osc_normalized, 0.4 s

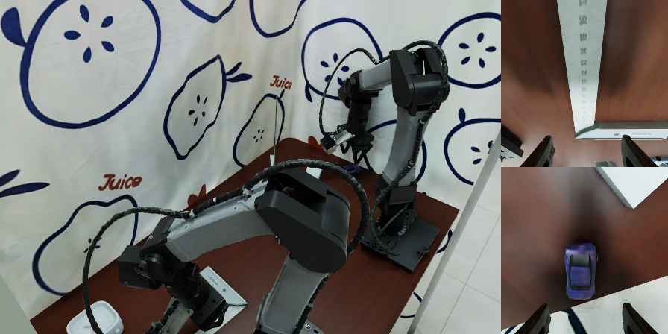R 217 -398 59, -1 0 -100, 91 -41 0, 60. L 158 264 55, -3 -29 -96, 100 -9 -1, 57. Camera -190 532 743, 53 -60 -60, -75 -66 0

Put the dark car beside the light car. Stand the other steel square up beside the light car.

[0.001, 0.002, -0.002, 0.000, -0.001, -0.006, -0.32, 0.000, 0.000, 0.000, 0.000, 0.000, 0.000, -0.25]
